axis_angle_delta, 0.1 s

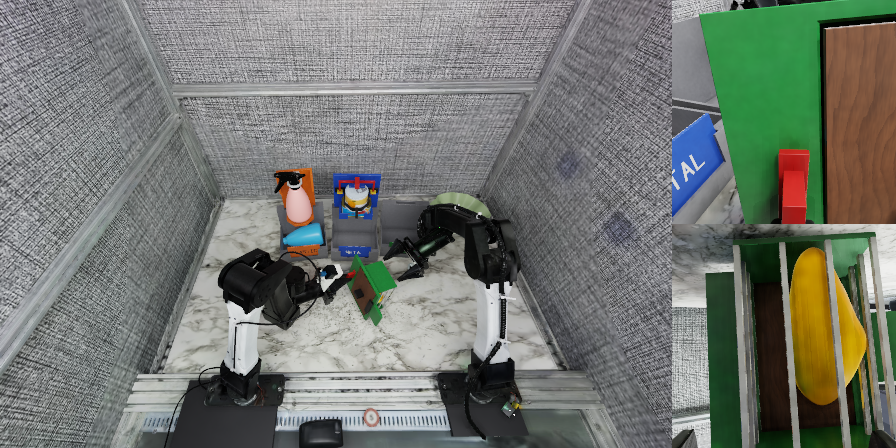R 310 -115 117, -38 84 -40, -91 -41 1, 79. L 294 31 82, 39 -91 -12, -91 -37 -17, 8. Camera -156 56 856, 66 1 -75, -1 -100 -2

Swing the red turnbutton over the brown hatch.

right position: 0.0 0.0 0.0; rotation: 0.12 0.89 -0.45 0.1; gripper: 8.0
left position: 0.0 0.0 -0.1; rotation: 0.14 -0.94 -0.31 0.2; gripper: 0.2
